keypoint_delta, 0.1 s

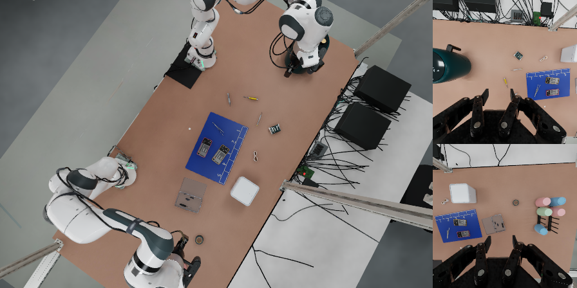R -169 956 -348, -1 100 5, -54 3 -84, 57. L 373 953 500, 2 100 -4, -51 -2 -86, 58. Camera 1423, 0 99 12, 100 0 0

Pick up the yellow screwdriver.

R515527553504493499526502536 L480563505508499503494499496
